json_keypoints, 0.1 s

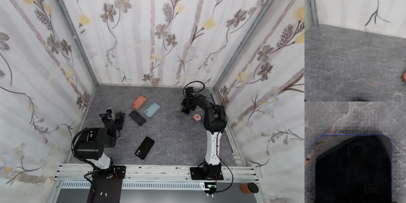R 513 -275 16, 34 -20 -92, -50 -87 0, 71. L 367 331 96, 96 15 -22, 17 -98 8, 95. Camera -109 72 891, 60 -3 -80, 1 -100 4
{"right": {"points": [471.6, -251.0, 126.5, 535.3, -235.0, 16.2, 490.0, -314.3, 16.3]}, "left": {"points": [251.3, 312.8, 122.4, 376.7, 273.9, 100.6, 357.3, 387.3, 91.9]}}

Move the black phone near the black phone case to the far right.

{"right": {"points": [471.4, -253.1, 126.0, 533.4, -242.0, 15.5, 490.8, -315.3, 16.7]}, "left": {"points": [251.3, 312.8, 122.4, 376.8, 273.9, 100.8, 357.3, 387.3, 92.0]}}
